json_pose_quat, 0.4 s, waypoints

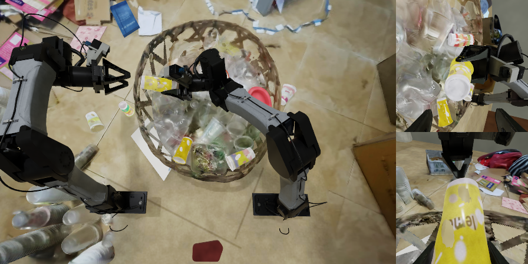R 399 124 380, 3 98 -22, 99 0 15, 50. L 387 237 438, 18 -90 -40, -10 -42 90, 70. Camera 82 2 964, 25 1 -97, 1 -100 -1
{"right": {"position": [0.399, 0.124, 0.380], "rotation": [0.401, -0.517, -0.583, -0.481], "gripper": 0.050}, "left": {"position": [0.387, 0.237, 0.438], "rotation": [0.536, 0.838, 0.007, 0.101], "gripper": 0.070}}

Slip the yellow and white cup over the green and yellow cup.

{"right": {"position": [0.398, 0.125, 0.380], "gripper": 0.048}, "left": {"position": [0.389, 0.200, 0.411], "rotation": [0.549, 0.832, 0.024, 0.078]}}
